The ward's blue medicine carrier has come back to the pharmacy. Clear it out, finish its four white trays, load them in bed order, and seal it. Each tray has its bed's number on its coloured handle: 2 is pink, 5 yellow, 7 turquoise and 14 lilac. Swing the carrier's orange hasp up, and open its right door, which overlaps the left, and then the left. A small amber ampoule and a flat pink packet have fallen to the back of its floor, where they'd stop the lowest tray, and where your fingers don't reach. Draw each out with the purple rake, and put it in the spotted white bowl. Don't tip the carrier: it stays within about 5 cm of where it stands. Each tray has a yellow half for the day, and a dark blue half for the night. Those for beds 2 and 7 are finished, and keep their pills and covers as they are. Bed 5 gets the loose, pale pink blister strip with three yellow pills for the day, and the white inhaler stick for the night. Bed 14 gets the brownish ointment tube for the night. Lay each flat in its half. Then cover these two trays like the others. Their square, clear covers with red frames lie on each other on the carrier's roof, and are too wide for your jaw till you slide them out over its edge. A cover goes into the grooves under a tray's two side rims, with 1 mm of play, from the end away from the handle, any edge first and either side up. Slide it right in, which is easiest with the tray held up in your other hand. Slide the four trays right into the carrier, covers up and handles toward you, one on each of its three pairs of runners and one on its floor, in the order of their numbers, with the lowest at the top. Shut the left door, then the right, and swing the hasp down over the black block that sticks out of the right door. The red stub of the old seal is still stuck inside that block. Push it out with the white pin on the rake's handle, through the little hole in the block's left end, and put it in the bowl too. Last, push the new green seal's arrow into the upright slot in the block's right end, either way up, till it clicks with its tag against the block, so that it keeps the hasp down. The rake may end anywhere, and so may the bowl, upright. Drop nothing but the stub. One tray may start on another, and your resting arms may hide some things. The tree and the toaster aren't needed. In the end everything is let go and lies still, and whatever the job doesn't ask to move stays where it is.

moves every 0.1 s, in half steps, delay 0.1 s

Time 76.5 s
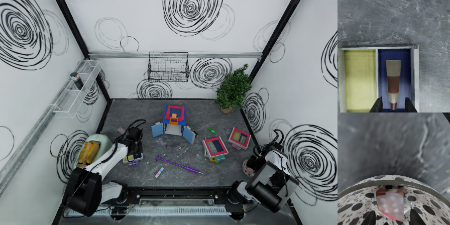C550 R625714314506600505568499427041 L448709344490594531597503523025

R489376509502480498500
R474374505498466500500
R456368505494446501485
R447358508492434501485
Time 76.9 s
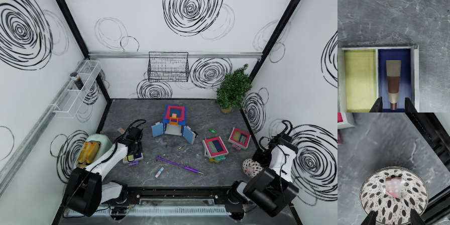C550 R626696318510599509574499433038 L448709344490594531597503523025

R432374508492426499492
R422396505490424499500
R398442506486418500500
R385468512488414497500
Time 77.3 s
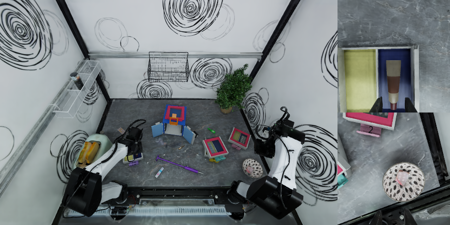C550 R617676323509599513593496465027 L448709344490594531597503523025

R373486519489410495500
R374488525495410493500
R377486531501412492500
R379486536503412492500
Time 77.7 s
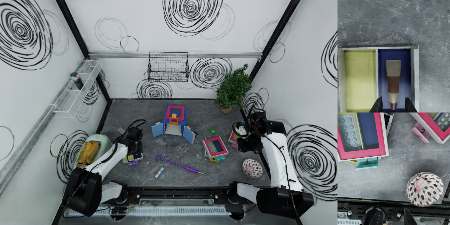C550 R594674327504599511599495516027 L448709344490594531597503523025

R378488543503412492500
R377488547505412491500
R375488551507404491500
R374486555509398493500
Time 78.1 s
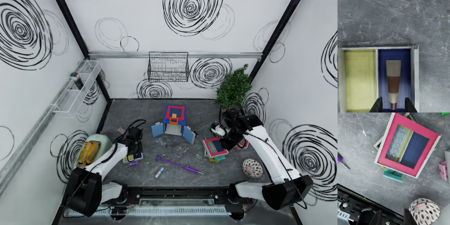C550 R573674332502600510578493562027 L448709344490594531597503523025

R374486555507396493500
R373488551507396493500
R371488549507398493500
R371488547507398495500
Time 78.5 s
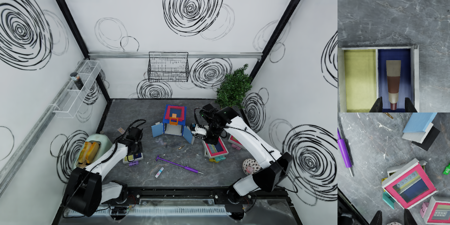C550 R552674340499599511536490593027 L448709344490594531597503523025

R379502549508406497500
R389518547510412499500
R408556539510420501500
R418584536510424503500
